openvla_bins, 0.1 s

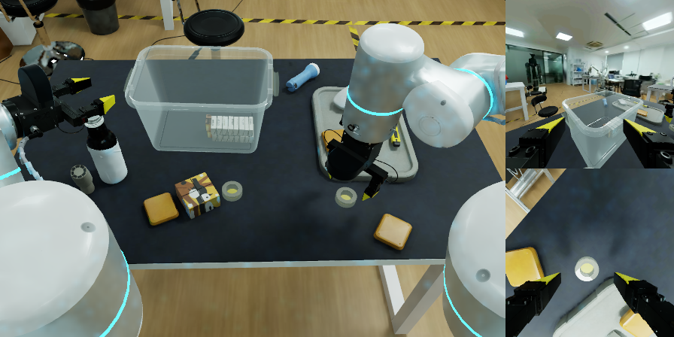R 218 40 946, -1 65 76, -72 -54 44, 81. L -313 -157 862, 66 -43 62, 75 50 -44, 82. Camera 795, 1 -65 -76

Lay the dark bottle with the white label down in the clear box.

128 128 128 128 128 128 255 128 128 128 128 128 128 255
